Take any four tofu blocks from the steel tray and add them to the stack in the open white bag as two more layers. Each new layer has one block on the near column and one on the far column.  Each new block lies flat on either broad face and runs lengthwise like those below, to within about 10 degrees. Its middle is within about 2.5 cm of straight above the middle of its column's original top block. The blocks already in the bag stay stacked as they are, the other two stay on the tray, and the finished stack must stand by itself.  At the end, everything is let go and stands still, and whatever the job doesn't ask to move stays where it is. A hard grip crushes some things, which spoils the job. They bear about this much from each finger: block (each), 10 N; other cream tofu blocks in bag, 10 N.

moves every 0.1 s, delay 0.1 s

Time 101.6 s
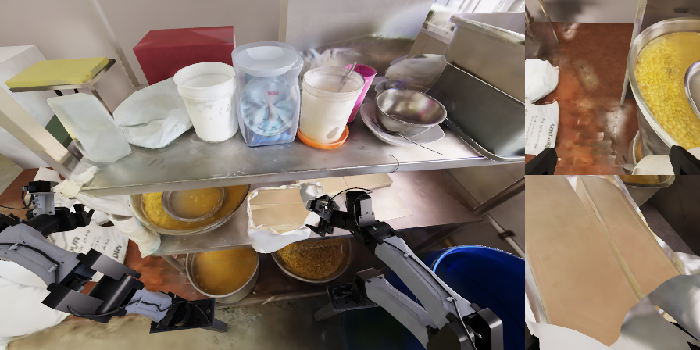C550 R539667347430549553539465585092 L353635338493555583600498510092

R512496486492513508500
R514501485488516510500
R517502483485519512500
R518499482485520514500
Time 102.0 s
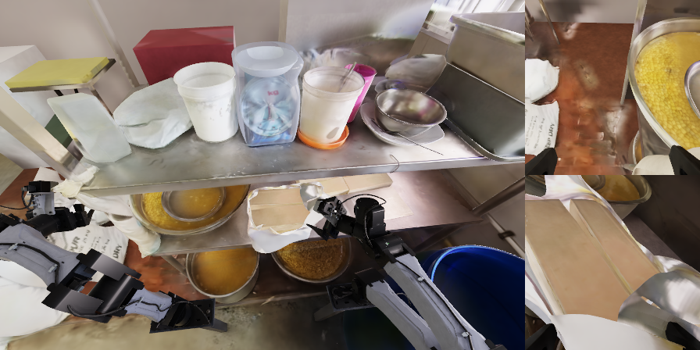C550 R542660343432542560551467580092 L353635338493555583600498510092

R518496484486520515500
R513503491486516511500
R509508497487511507500
R507509501490508503500
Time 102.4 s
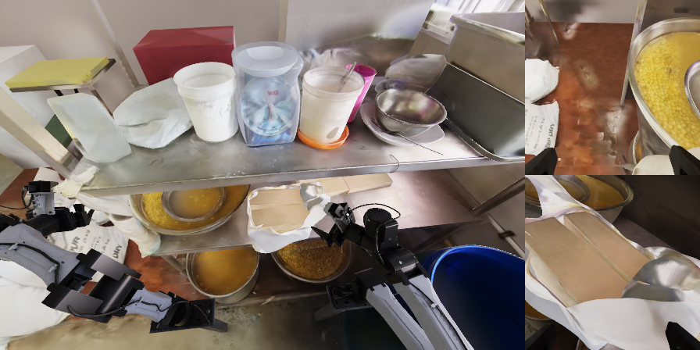C550 R545657337435537566564479574092 L353635338493555583600498510092

R506506502493506502500
R506504503495506501500
R505503503496505501500
R505502503497504501500
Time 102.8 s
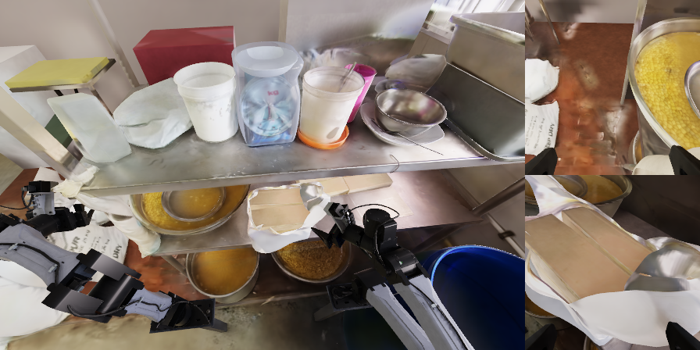C550 R546658337437540566566484573092 L353635338493555583600498510092

R503500502498503501500
R502499502
R501499502
R501498502
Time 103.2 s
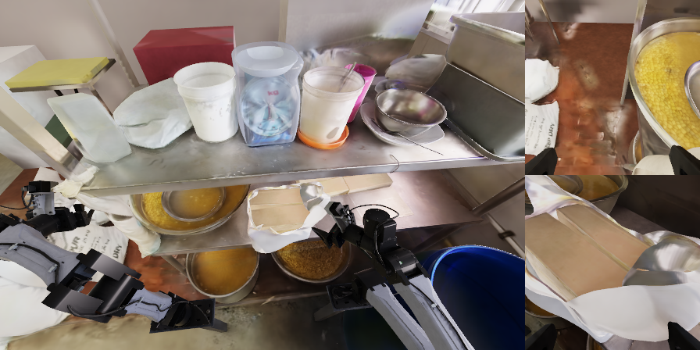C550 R547659337438541567569487572092 L353635338493555583600498510092

R500497501
R500497500
R500496500
R500496500
R500497500
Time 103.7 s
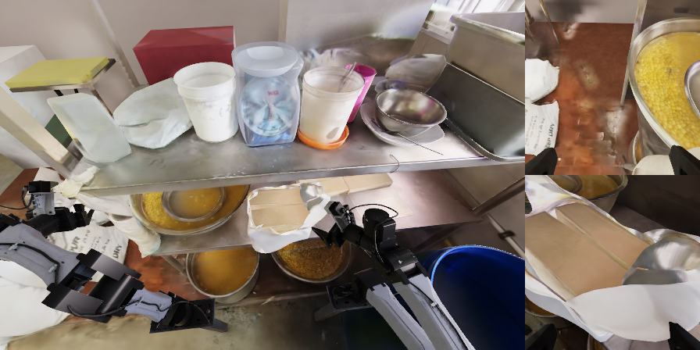C550 R547659338438542567569487572092 L353635338493555583600498510092

R500498500
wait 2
R505501502499504501500
R510503504496507503500
R518506507494513505500
R522509509492516506500
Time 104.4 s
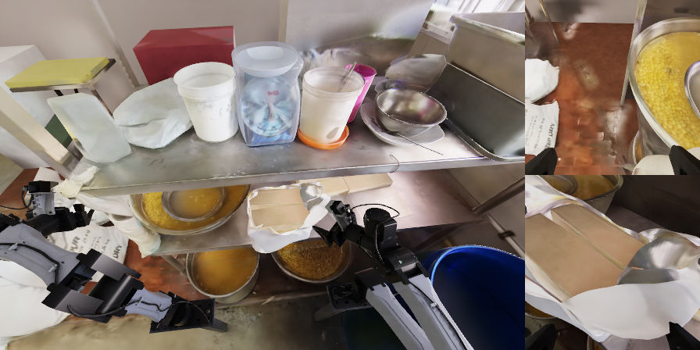C550 R549659339442542570573489567092 L353635338493555583600498510092

R526513511491519506500
R530517512491522506500
R534521515492524504500
R537525517492525502500
